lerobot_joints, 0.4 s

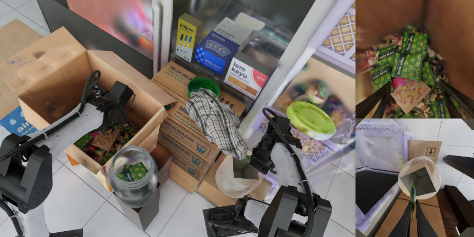R joints -27 67 37 -49 2 103, 182 -409 473, 16 -12 -98, -75 64 -20, 8. L joints -36 114 88 -50 -25 -50, 392 115 511, 45 21 -87, 32 -95 -6, 90. Camera -81 -10 1297, 49 -15 -86, -16 -98 8
{"right_j1.pos": -27.5, "right_j2.pos": 67.4, "right_j3.pos": 37.4, "right_j4.pos": -49.4, "right_j5.pos": 2.1, "right_j6.pos": 103.1, "right_grip.pos": 8, "left_j1.pos": -35.8, "left_j2.pos": 113.6, "left_j3.pos": 88.3, "left_j4.pos": -49.7, "left_j5.pos": -24.8, "left_j6.pos": -49.7, "left_grip.pos": 98}

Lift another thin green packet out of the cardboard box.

{"right_j1.pos": -27.1, "right_j2.pos": 69.5, "right_j3.pos": 36.9, "right_j4.pos": -46.8, "right_j5.pos": 2.1, "right_j6.pos": 103.0, "right_grip.pos": 3, "left_j1.pos": -35.8, "left_j2.pos": 113.6, "left_j3.pos": 88.3, "left_j4.pos": -49.8, "left_j5.pos": -24.8, "left_j6.pos": -49.7, "left_grip.pos": 100}
